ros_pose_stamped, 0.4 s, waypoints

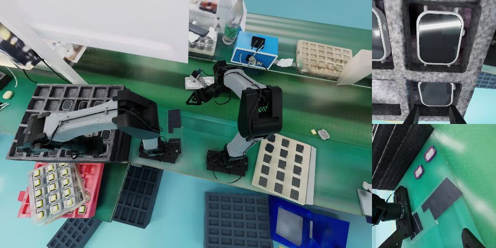R 236 50 129, -24 77 -60, 67 -31 -67, 68. L -73 378 172, 0 -1 -100, 22 -98 1, 36. Camera -120 14 765, 34 6 -94, 17 -98 0
right_pose: {position: {x: 0.2361, y: 0.0499, z: 0.1292}, orientation: {x: -0.808, y: -0.381, z: -0.062, w: 0.444}}
right_gripper: {position: 0.0681}
left_pose: {position: {x: -0.0728, y: 0.3781, z: 0.1719}, orientation: {x: 0.994, y: 0.109, z: -0.003, w: 0.006}}
left_gripper: {position: 0.0360}

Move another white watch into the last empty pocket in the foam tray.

right_pose: {position: {x: 0.2362, y: 0.0497, z: 0.1289}, orientation: {x: -0.809, y: -0.381, z: -0.062, w: 0.443}}
right_gripper: {position: 0.0677}
left_pose: {position: {x: -0.0761, y: 0.3761, z: 0.1598}, orientation: {x: 0.993, y: 0.110, z: 0.000, w: 0.035}}
left_gripper: {position: 0.0355}
